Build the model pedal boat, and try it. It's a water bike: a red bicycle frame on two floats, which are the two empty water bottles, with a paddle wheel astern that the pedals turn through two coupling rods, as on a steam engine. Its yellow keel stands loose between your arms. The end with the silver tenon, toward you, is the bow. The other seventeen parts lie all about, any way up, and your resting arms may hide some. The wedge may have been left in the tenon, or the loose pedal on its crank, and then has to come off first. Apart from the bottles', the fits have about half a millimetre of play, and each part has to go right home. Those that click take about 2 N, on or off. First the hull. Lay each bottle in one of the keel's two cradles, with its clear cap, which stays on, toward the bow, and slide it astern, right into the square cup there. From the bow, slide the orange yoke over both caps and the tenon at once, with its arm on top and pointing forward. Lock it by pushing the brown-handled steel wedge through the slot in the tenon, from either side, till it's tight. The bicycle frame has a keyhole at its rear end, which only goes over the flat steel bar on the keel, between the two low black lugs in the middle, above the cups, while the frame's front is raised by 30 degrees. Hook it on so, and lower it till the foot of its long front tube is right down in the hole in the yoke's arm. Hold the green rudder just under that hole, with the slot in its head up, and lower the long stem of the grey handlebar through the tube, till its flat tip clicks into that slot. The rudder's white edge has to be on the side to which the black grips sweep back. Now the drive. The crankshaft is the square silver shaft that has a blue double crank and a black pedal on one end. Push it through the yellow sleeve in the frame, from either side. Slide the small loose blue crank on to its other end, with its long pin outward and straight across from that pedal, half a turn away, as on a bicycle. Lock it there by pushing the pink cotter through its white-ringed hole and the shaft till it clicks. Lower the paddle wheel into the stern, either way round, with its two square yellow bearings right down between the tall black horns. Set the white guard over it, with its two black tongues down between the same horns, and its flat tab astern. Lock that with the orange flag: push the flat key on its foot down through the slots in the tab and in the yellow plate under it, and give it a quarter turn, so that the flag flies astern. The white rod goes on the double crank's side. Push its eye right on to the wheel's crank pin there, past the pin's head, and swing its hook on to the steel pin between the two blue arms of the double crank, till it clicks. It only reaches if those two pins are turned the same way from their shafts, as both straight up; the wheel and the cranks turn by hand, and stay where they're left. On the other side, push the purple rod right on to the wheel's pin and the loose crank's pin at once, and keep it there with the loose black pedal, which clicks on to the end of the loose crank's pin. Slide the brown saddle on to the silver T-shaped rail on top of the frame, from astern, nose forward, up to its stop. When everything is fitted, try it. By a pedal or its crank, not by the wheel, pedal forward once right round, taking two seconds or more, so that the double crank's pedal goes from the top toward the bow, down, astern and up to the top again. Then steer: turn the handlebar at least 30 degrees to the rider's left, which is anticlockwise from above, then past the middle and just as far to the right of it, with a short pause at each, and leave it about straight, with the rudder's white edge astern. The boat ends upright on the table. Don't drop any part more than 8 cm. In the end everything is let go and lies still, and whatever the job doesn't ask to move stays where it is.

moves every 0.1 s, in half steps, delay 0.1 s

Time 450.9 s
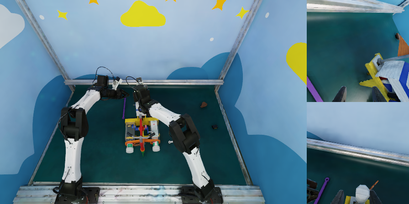C552 R480676417481537591598497522034 L457692417577553534563437455035

R511474507504504507500
R508474506504504507500
R508474506504504507500
R508474506504504507500
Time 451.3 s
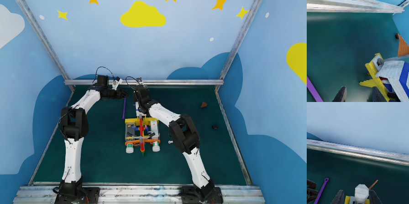C552 R480676416481537591598498521034 L457692417577553534563437455035

R506476506504502507500
R504476505504500505500
R503478503504500505500
R503480501
